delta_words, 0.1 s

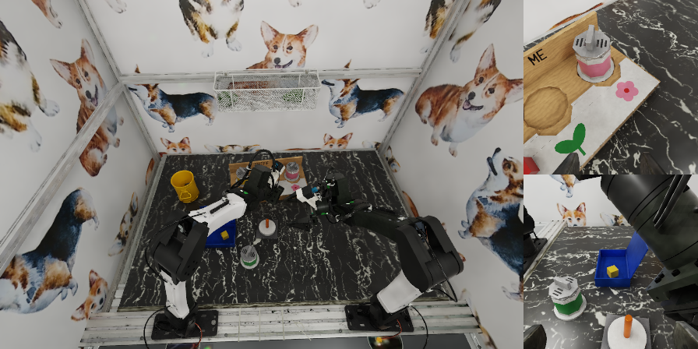R 81 706 420, -98 21 -6, -6 -1 100, 90. L 49 739 550, 50 60 63, 79 0 -61, 47. Camera 878, -1 77 64, 100 1 0

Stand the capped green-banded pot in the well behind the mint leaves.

R right 0 tipaway 0 open 1 L left 32 up 10 near 61 tipaway 3 ccw 6 tipright 2 open 1
